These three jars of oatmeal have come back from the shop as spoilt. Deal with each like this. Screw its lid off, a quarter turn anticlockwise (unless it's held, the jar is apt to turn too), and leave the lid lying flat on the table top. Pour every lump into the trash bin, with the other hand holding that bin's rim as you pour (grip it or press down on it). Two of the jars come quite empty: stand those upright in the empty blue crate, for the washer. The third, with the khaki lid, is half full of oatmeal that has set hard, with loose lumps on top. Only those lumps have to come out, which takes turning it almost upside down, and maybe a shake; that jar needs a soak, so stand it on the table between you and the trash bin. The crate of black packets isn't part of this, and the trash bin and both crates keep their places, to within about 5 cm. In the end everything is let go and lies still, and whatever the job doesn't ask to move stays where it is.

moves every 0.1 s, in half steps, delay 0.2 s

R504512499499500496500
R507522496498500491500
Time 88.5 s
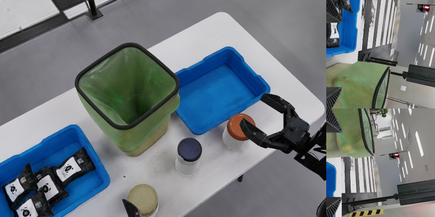C562 R550676350423498564563516576108e645663239 L460685286459515590588483543108e547661169

R518546493494500484500e552484524
R525562489492500478500e569476533
R528584481488496471500
R534594478485498468500
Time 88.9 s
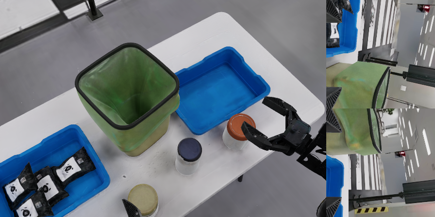C562 R552683349424506564565513575108e650661241 L460685286459515590588483543108e547661169

R540592482485498465500e556472531
R540590482485498465500e558472542
R533576480487496469500
R527566479485496473500
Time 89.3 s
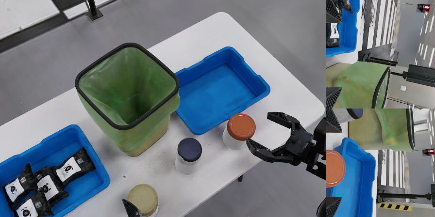C562 R560702346428531561566505575108e660656246 L460685286459515590588483543108e547661169

R522544489491498481500
R515526495495500488500
R509514498496500493500e510496512
Re510496512
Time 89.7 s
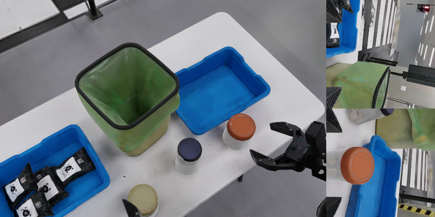C562 R565715342433548557565501576108e665654250 L460685286459515590588483543108e547661169

hold
hold
hold
R493506504
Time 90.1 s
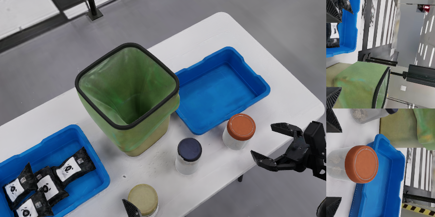C562 R566716342434550556565500576108e666654251 L460685286459515590588483543108e547661169

R487510509
R477522520
R471530528
R465534533
R461536534
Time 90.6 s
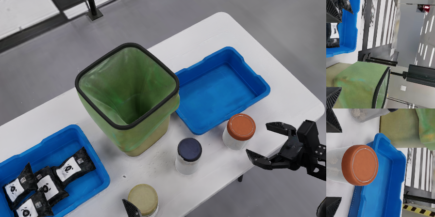C562 R563718344434550556565500576108e664656253 L460685286459515590588483543108e547661169

R461536534
R464534531
R474526525501500502460
R482516516501500502460e490512528
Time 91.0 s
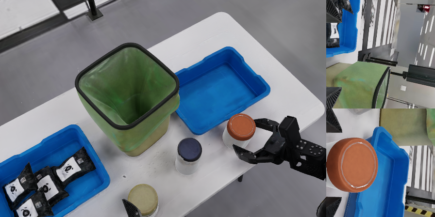C562 R555726351434550556565500576108e656665261 L460685286459515590588483543108e547661169

R491508508500500500460e500504518
R497502503500498500460
R498500501500500500460
R500500500500500500460
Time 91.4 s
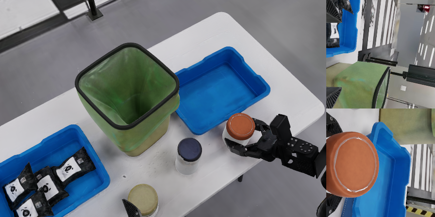C562 R552729354434550556565500576085e654668265 L460685286459515590588483543108e547661169

R500500500500500500460
hold
hold
hold
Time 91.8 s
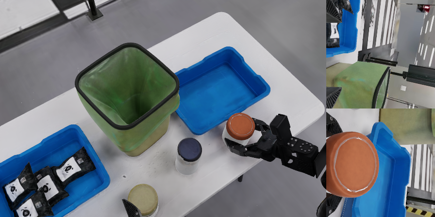C562 R552729354434550556565500576085e654668265 L460685286459515590588483543108e546661169

R500494500 L509496508500506503500
R500488500 L519492515502514506500
R499470496504488499490 L538484531503528513500e428496462
R498454494506478498490 L552482542503538516500e400494455
R497444487509464495490 L571482552501550520500
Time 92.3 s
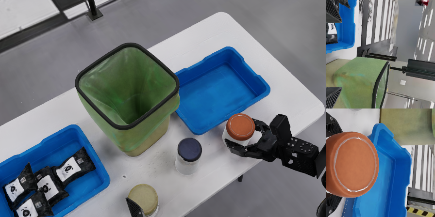C562 R552728353433551555563500577085e655667266 L463683289465512593592485536108e543661168

R493440480510452494490 L582478561503558524500
R490444477511444491490 L585478561503558524500e391514512
R488450474512438490490 L585482558501556526500e391514523
R481454482514438488490 L588488556500558527500
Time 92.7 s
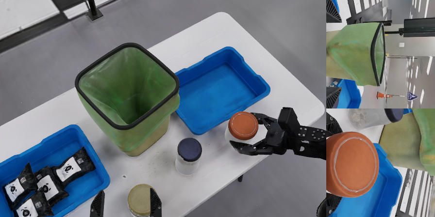C562 R551719349422552535537494593085e664660277 L479679300501508600600500499108e522662164

R480460489515438487490 L585490556498558528500
R472464495515440487490 L581492554497556530500
R470468502514442485490 L579494551495554531500
R464468507514446485490 L571498552493552532500
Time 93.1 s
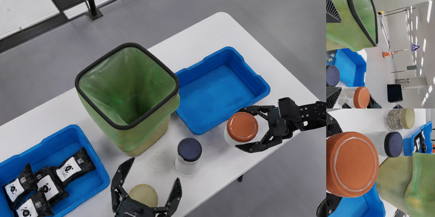C562 R548712343418557505496486599085e669652295 L495677310536512593591516463108e502665170

R462468514514448488490 L567498553495550534500
R455470515515450490490 L560496554496546535500
R452470524516452488490 L556498555496544535500
R452470518513456491490 L551496565496542535500
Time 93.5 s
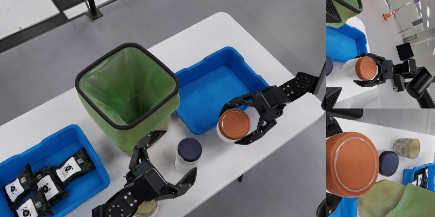C562 R542706343431568475450480585085e658650316 L513677321566531569560533427108e482666192

R455472521513462494490 L548494570496542535500
R468482515509472495490 L541492565496536532500
R475484511507482496490 L534492561498530528500
R488492508504492499490 L524496546499520520500
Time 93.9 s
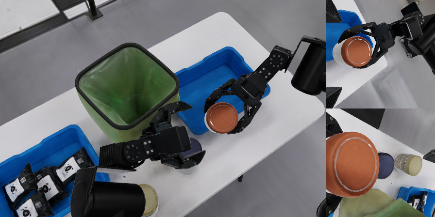C562 R534702346446576463426478563085e643652327 L523678333573551545525541412108e474664219

R494492502 L515496532499514514500
L506500513498506507500
L502498506
hold
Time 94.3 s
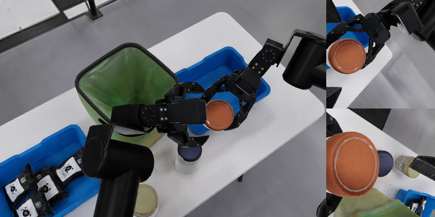C562 R532701347449577462422478559085e638652329 L528677341571561534508542410108e474659235

hold
hold
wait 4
L505506503
L511512504
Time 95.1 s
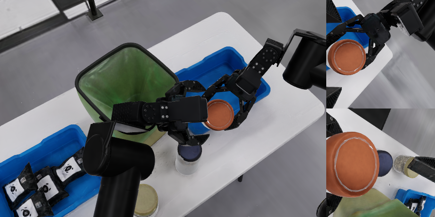C562 R531701347449577462422478559085e638652329 L528677341571561534507542409108e474659236

L525524507
L533532511
L538536510
L536536511
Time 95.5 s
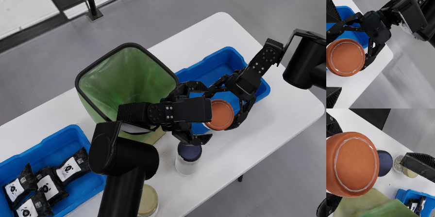C562 R531701347449577462422478559085e638652329 L531680343571561535508542410108e476660237

L528528508500502500460
L520518504500502500460
L508510503500500500460
L503504500499500498460
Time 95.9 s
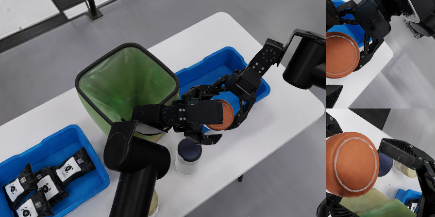C562 R531701347449577462422478559085e638652329 L537686345571562534507542410094e479662239

L503504500499500498460
L500504500500500500460
L500502500500500500460
hold
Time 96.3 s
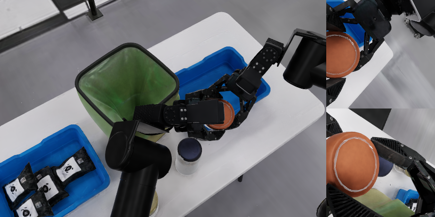C562 R532701348449577462422478559085e638652329 L538687345571561534507542410085e479662239

hold
R497500500501506504490 L501502502499494496490
R496498501501514507490 L501502502499486493490
R494496500502526511490 L501500502499474487490
R493496501502536517490 L501498502498464483490
R496496498501538520490 L503498500497460479490
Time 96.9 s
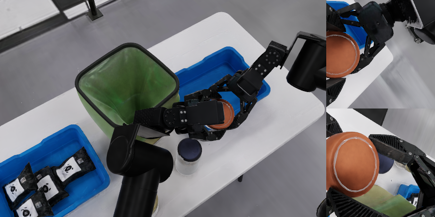C562 R531701349443576468428474565085e642652327 L538687346570559540516541410085e481664236

R496496498503540521490 L504498499496460477490
R497494500503540521490 L503500497496458477490
R499494498501540520490 L504498499496458477490
R499496498501540520490 L502500499496460480490e545526461
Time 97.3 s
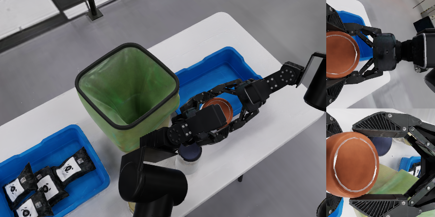C562 R529700351426566490456464582085e652654318 L537686347563550560548535420085e487671226

R499496498503538519490 L502500499496462480490e544520465
R500498497502526514490 L503500497497474484490
R500498494501516510490 L503500497498484489490
R499498498501508504490 L500492494499492496490
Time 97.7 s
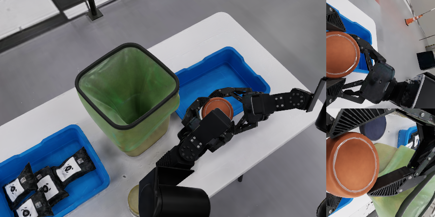C562 R529699352418555514487458590085e657658306 L536686348550543575573525437085e496676219

R499502496 L501486492
R501508502 L499472487
R502514506 L501462483e473492497
R502514506 L501466486e472492498
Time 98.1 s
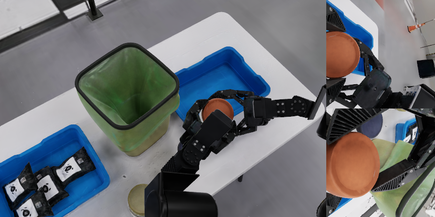C562 R529699352417552518493458590085e658660302 L536684347546543578578522441085e499677217

R502510506 L499474490
R502508506 L488490486
R504506505 L477500480499498498490
R503504503 L453512461496496498490
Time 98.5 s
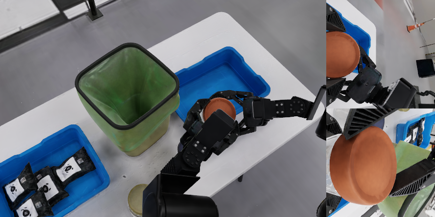C562 R529701352417552518493458591085e658660302 L536679344547542577578522441085e496676216

R503504503 L437516446496496498490
R503492500503498500490 L413522433493492498490
R505478496 L403524425493490498490
R505448488501496507490 L396524423492488499490
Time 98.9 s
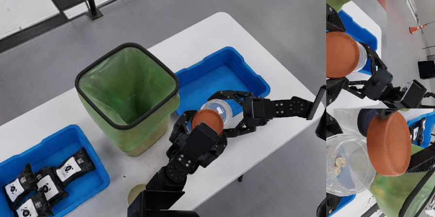C562 R529700352417552518493458590085e658660302 L526682336545544577579519442085e493675206

R506428482501492510490 L398526422490488498490
R503408482502490511490 L396522423490486498490
R500394482502490514490 L395524422489484499490
R491390487503490516490e502500499 L395522425487484501490e493466437
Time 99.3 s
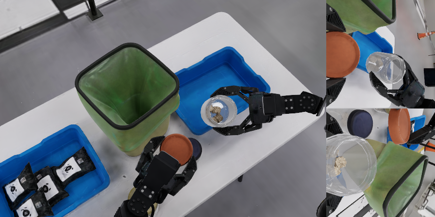C562 R529689349413547515492457590085e661658302 L505688320540548578584514448085e491670188

R483392493503492516490e488508508 L395524425484482500490e492466446
R467394502500492516490 L393530426483478499490
R455400510500492516490 L396536426482476497490
R442414521501494513490 L403548428480474499490
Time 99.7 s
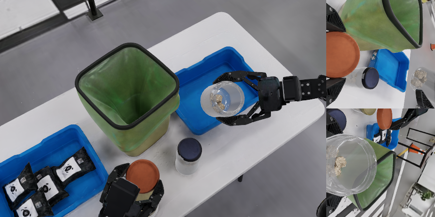C562 R527669346408538509491456589085e661657303 L486692306532555578589510456085e491665177

R433430526499494511490 L408556431477470498490
R422444536499498508490 L425576438477470498490
R416458541498500504490 L440588446480472499490
R409472547 L468604457485478497490
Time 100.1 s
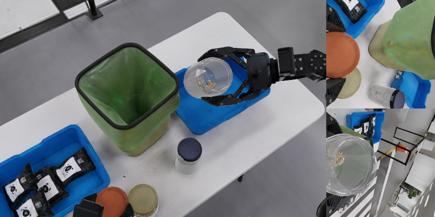C562 R516651350404529504490455589085e650660313 L466702291518566573596503474085e493661171

R407482552497502500490 L487612466487486498490
R406498553496506495490 L504604478493494495490
R405502556498508494490 L507590486
R404510557498508494490 L506566492
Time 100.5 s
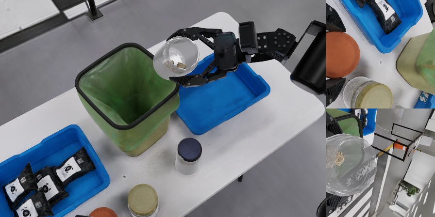C562 R498645359404527505492457590085e630660324 L457723282507574567599500490085e497663170

R405514559498510491490 L505546496
R417518551498512489490 L500522503
R429514546496510490490 L498512501
R451512532498508491490 L498502504501500502519
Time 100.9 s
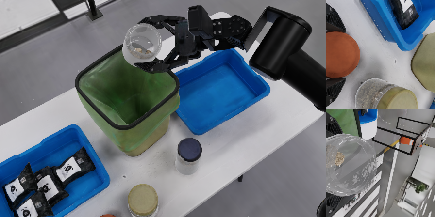C562 R476648372406533511496460591085e608655331 L459738280507574566600499490085e500665171

R470508523500506494490 L498498504501498502519
R486504512 L498498504500500500516
R497502505 L498498501500500500508
L498496501
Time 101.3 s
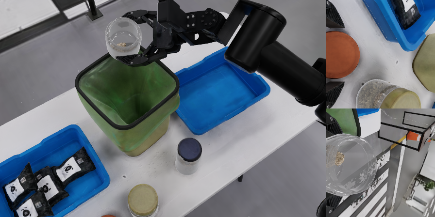C562 R466650377408537515499461592085e597651333 L458739280507574567600499491099e500665172

hold
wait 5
L499490498
L500482497
L500456500503502500500
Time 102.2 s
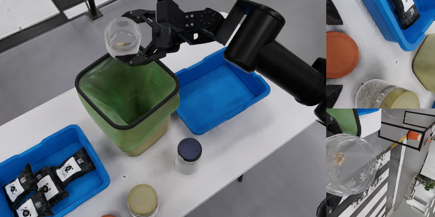C562 R466650378409537515499461592085e596651333 L458739280507574567600499491103e500665171

L500436503504506499500
L497410515510508499495
L498394525514510498495
L499384535517512498482
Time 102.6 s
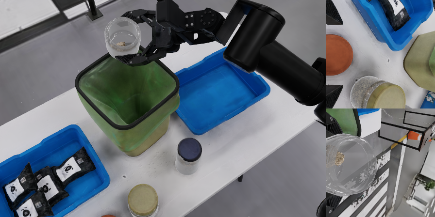C562 R466650378409538515499461592085e596651333 L458728281509572568599499489103e499663170

L497380545520514499484
L498378555523514499469
L497380558520514499476
L501384562519514497463
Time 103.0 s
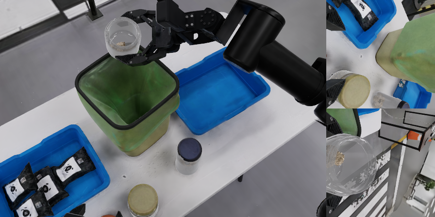C562 R466650378409538515499461592085e596651333 L459705288517563576598498480084e494662171

L501384568521514497473
L505390575520514496463
L507396578519514494474
L509406587519514494473
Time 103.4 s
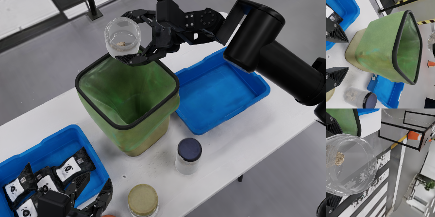C562 R466650378409538515499461592085e596651333 L460682302526551582595499470043e486663180

L509418596519512494483
L514442604516512494489
L516462610516512494495
L514494599512508495500
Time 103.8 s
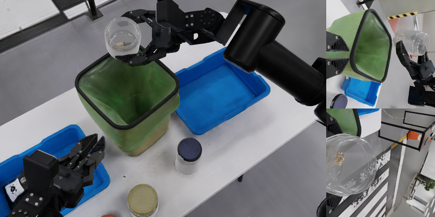C562 R466650378409538515499461592085e596651333 L461664320536539585592500461013e477664196

L511520583507504496500
L509540556
L506548534
L502544514
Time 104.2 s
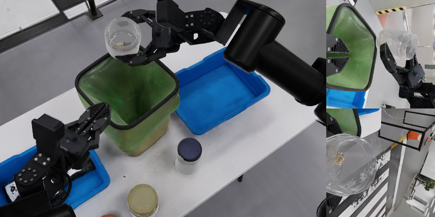C562 R466650378409538515499461592085e596651333 L464663337541531586590500457009e475665210

L501536504
L501526502
L503524500
L502522499
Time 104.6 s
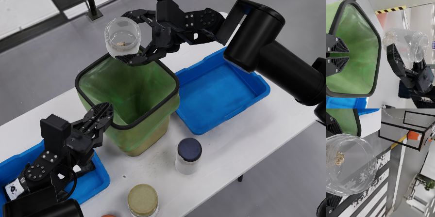C562 R466650378409538515499461592085e596651333 L464670341541530586590501457009e477666213

L502522496
L502522496
L502522496
L500520497
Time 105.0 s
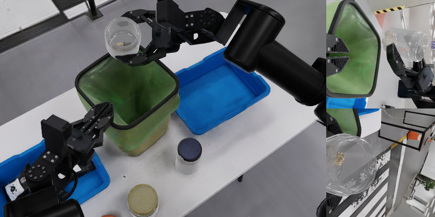C562 R466650378409538515499461592085e596651333 L464670342541529586590502457009e477667213

L500520497
L502522496
L502522496
R498500504508496501490 L500520497
R498500507517494501490 L500520497
R498504513534488500490 L502522496
R495504515550482499490 L502522496
R493506517562480499490 L500520497
R492506518571478499490 L500520497
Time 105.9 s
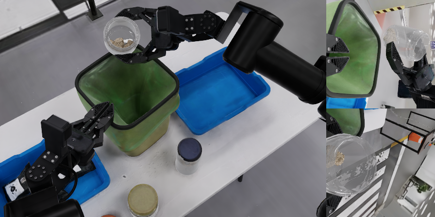C562 R465649379407533516493443582085e599649335 L464670342541529586590502457009e477667213

R492506512574478500490 L502522496
R493506514575480498490 L502522496
R491506505575482498490 L500520497
R493502501575484498490 L500520497
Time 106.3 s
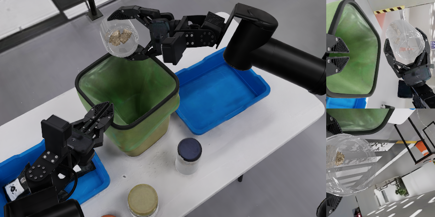C562 R463649382404524516484409539085e602645338 L464670342541529586590502457009e477667213

R493502492575486498490 L502522496
R494498487575488501490 L502522496
R493488474575490501490 L500520497
R494476468577492500490 L500520497
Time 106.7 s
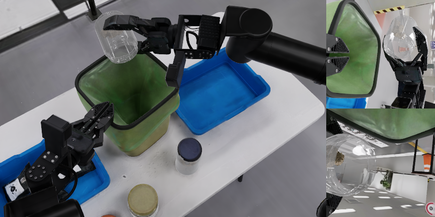C562 R461649382402515517482404480085e602640342 L464670342541529586590502457009e477667213

R496456461577494500490 L502522496
R496446459575494501490 L502522496
R497446460567496500490 L500520497
R498450464558498503490 L500520497
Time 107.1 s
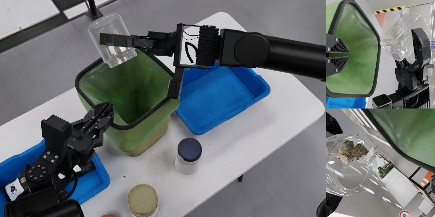C562 R460643375402505517484432429085e605637343 L464670342541529586590502457009e477667213

R500464476541500501490 L502522496
R501480486524500500490 L502522496
R502488496511500501490 L500520497
R503494503 L500520497
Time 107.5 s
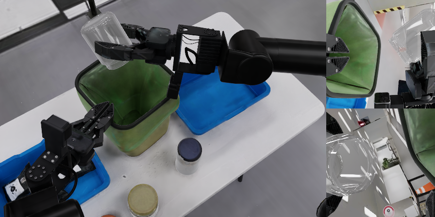C562 R459635368401499516486463408085e606634345 L464670342541529586590502457009e477667213

R502496506 L502522496
R502496506 L502522496
R501496504 L500520497
R501498504 L500520497
